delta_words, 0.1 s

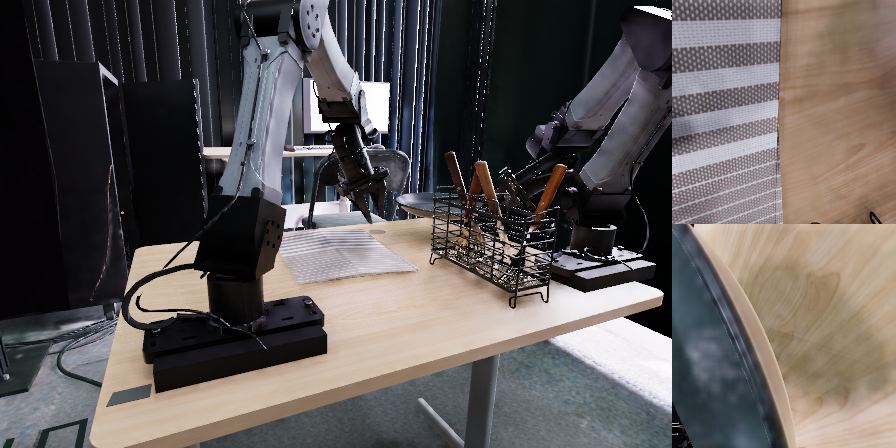R 335 170 843, -73 62 30, 56 79 -27, 7. L 82 174 785, 37 93 10, 88 -38 27, 25. Camera 249, 0 24 97, 100 0 0

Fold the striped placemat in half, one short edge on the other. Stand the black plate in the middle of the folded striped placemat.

R right 0 close 7 L left 45 up 23 near 14 tipaway 1 ccw 1 tipleft 4 open 1
